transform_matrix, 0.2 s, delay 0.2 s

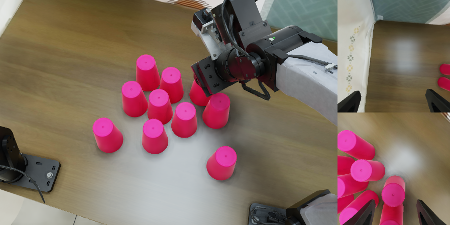R 265 -77 118, 35 34 -87, 69 -73 -1, 64. L 275 354 305, 48 1 -88, 1 -100 0, 92. Camera -96 -68 705, 39 9 -92, 21 -98 -1
right matrix: 0.640 0.685 0.349 0.265 0.596 -0.728 0.338 -0.077 0.486 -0.008 -0.874 0.118; gripper: 0.064
left matrix: 0.877 0.011 0.481 0.275 0.009 -1.000 0.007 0.354 0.481 -0.002 -0.877 0.305; gripper: 0.092

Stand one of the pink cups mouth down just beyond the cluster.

right matrix: 0.646 0.674 0.359 0.265 0.583 -0.739 0.338 -0.068 0.492 -0.009 -0.870 0.114
